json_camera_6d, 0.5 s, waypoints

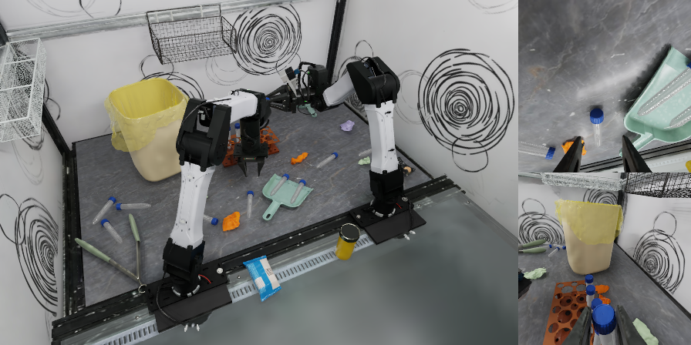R 33 -253 1147, -99 14 -6, -14 -74 66, 21. L -22 0 1031, 3 80 59, 100 0 -5, 34. Camera 792, 0 -72 -69
{"right": {"position": [0.033, -0.253, 1.147], "rotation": [-0.044, -0.664, -0.747, -0.145, -0.735, 0.662], "gripper": 0.021}, "left": {"position": [-0.022, 0.000, 1.031], "rotation": [0.037, -0.594, 0.803, 0.999, -0.002, -0.048], "gripper": 0.034}}

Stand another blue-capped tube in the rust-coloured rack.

{"right": {"position": [0.033, -0.256, 1.149], "rotation": [-0.004, -0.659, -0.752, -0.146, -0.744, 0.652], "gripper": 0.007}, "left": {"position": [-0.029, 0.032, 1.021], "rotation": [0.019, -0.488, 0.872, 1.000, 0.015, -0.013], "gripper": 0.035}}
